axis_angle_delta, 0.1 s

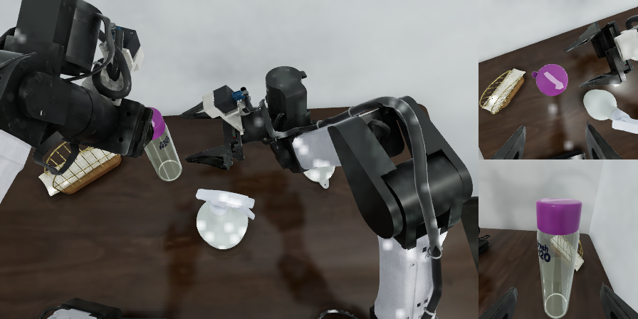R 329 99 130, -13 99 -8, 99 13 2, 81. L 267 167 261, 38 -13 -92, -28 -96 1, 59. Camera 3 1 720, 43 2 -90, 1 -100 -1

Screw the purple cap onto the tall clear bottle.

right position: 2.2 -1.4 -2.1; rotation: -0.37 0.21 -0.91 9.3; gripper: 8.2
left position: 0.1 0.0 0.2; rotation: -0.47 -0.62 0.63 0.4; gripper: 5.9
